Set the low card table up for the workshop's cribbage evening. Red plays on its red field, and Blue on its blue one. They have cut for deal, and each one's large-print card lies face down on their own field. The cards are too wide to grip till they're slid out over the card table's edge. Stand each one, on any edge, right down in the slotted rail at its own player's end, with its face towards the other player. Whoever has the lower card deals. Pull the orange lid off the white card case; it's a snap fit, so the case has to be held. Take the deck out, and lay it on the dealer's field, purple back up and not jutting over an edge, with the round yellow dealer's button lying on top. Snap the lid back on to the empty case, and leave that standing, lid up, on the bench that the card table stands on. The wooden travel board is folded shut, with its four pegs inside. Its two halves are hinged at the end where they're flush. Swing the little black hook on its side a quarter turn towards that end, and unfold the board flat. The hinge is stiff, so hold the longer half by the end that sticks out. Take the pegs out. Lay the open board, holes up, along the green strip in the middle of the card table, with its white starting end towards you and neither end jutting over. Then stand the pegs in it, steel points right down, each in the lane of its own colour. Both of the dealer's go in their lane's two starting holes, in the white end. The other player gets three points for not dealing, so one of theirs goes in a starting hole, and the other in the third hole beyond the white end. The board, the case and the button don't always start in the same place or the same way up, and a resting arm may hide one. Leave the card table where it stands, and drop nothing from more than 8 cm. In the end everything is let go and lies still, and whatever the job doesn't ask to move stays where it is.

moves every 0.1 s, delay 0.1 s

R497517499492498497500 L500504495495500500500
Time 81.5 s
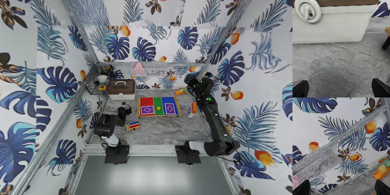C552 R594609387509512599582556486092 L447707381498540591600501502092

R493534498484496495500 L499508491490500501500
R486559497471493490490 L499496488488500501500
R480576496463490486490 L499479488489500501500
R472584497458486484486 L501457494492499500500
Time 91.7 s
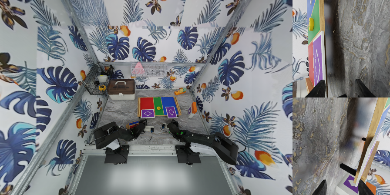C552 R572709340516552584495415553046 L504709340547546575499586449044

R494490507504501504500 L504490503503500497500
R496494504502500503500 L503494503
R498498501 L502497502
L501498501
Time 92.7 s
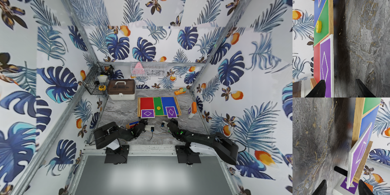C552 R570706343514548587499413549046 L505707341549541577502587451044

hold
hold
hold
R501501499
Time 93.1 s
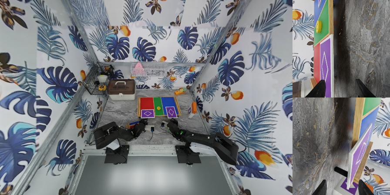C552 R570706343513548587499413549046 L505707341549542577502587451044

R501501499
hold
R501502499
R501501499
R501501499
R496499505501498501500 L504499502499501499500
R491496511502495502500 L507499505499503499500
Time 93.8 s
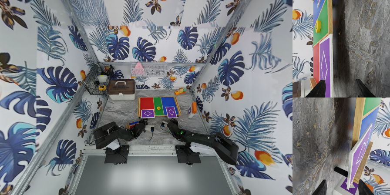C552 R570706343513549586499413549046 L505707341549542577502587451044

R492495522502495503500 L510501514499503499500
R493495530503494503500 L509504523
R497497531502496502500 L508508527498501501500
R497496529502497501500 L508507527498501500500
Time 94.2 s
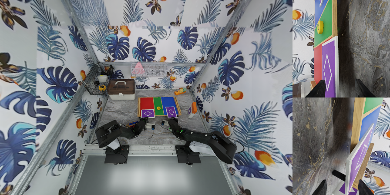C552 R572708348513550586499414550046 L507706347549542576502587451044

R497495521501498501500 L506506519499501500500
R497495514501499500500 L503507512499500501500
R497494508499499500492 L500507504498501502494
R498493505498499498492 L499505502497501503494
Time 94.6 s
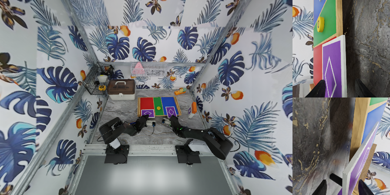C552 R573709352514551585497415552042 L509707353548543577502587450041

R498485505497499498487 L498501502496501503489
R498478506497499498490 L497496502496501503492
R498469508499499500486 L498486503498501502486
R498467509499499500491 L498481504499501501490
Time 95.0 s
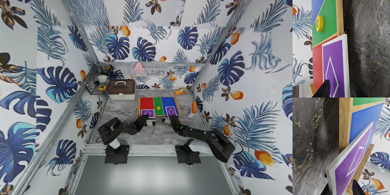C552 R573704354514552584496416553027 L508706354547546576501586448029

R496465511502499501490 L500481505499501500489
R494464513504500503494 L500482506500501499494
R495475510503500502500 L501487505500500499500
R497484507 L501492503501500498500
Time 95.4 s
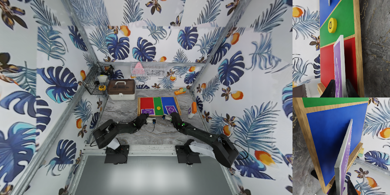C552 R572694357514551585498414551015 L509699356547544576502586449016

R498492504501499501485 L501496502501500499484
R498493503502499501485 L500497502501500499484
R497492504 L500497502
R498501500 L499504499
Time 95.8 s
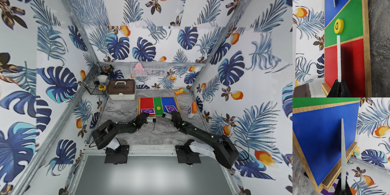C552 R572691358513548587499413549004 L509696356547542577503587451004

R498501500 L500504499
R498501500 L500504499
L500504499
L500503499
L500503499
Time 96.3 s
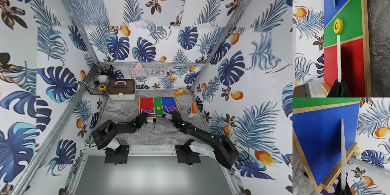C552 R572691358514548587499413549004 L509696356547542577503587451004

L500503499
L500503499
L500503499
L500503499
L500503499
L500503499
L500503499
L500503499
L500503499
L500503499
L500503499
L500503499
L500503499
L499503499
L499503499
L499502499
L499502499
L499502499
L499503499
L499502499
L499502499
